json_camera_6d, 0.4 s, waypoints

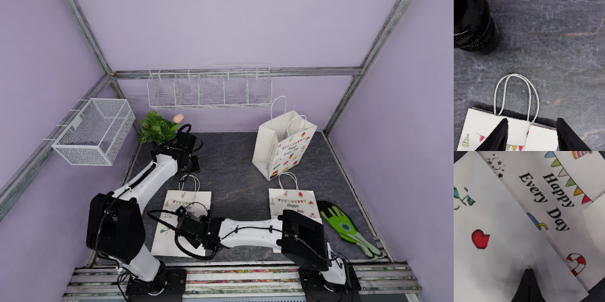R -131 315 730, -39 25 89, 65 -61 46, 0. L -164 78 790, -3 23 97, 97 -21 8, 50. Camera 793, 0 -64 -77
{"right": {"position": [-0.131, 0.315, 0.730], "rotation": [-0.654, -0.752, -0.080, 0.647, -0.611, 0.457], "gripper": 0.000}, "left": {"position": [-0.164, 0.078, 0.790], "rotation": [-0.222, -0.950, 0.220, 0.975, -0.209, 0.079], "gripper": 0.050}}

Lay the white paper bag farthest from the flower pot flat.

{"right": {"position": [-0.096, 0.251, 0.684], "rotation": [-0.604, -0.764, -0.227, 0.660, -0.639, 0.395], "gripper": 0.000}, "left": {"position": [-0.154, 0.115, 0.771], "rotation": [-0.015, -0.957, 0.289, 1.000, -0.017, -0.003], "gripper": 0.049}}
